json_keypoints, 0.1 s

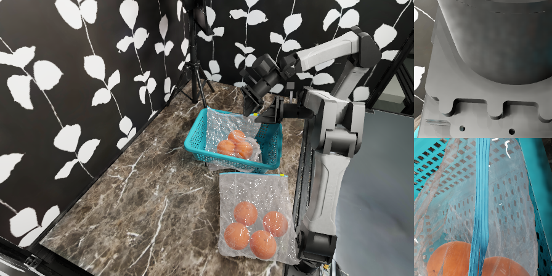R 320 -83 136, 50 54 -68, -6 -76 -64, 41. L 272 -66 143, 96 22 -15, 7 -73 -68, 37. Camera 169 593 677, 31 -64 -70, -90 -45 0
{"right": {"points": [260.1, -147.1, 218.0, 321.5, -59.6, 155.6, 317.7, -106.1, 116.3]}, "left": {"points": [155.9, -92.3, 160.9, 273.4, -86.6, 123.9, 269.7, -44.7, 162.7]}}

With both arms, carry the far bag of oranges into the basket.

{"right": {"points": [253.9, -144.7, 222.4, 313.2, -53.7, 163.0, 310.7, -99.2, 122.3]}, "left": {"points": [158.6, -97.6, 156.4, 276.0, -92.1, 119.2, 272.4, -50.1, 157.5]}}
